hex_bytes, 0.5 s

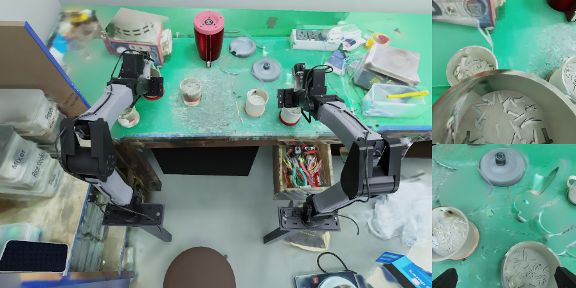R 292 732 588, -7 70 71, 99 -1 11, 92. L -243 730 631, 6 73 69, 100 1 -9, 83. Camera 892, 1 89 46, 100 -1 0

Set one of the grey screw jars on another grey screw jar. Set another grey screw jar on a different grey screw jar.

5F48A975E7AD7C285700294C71190E85E80979F200
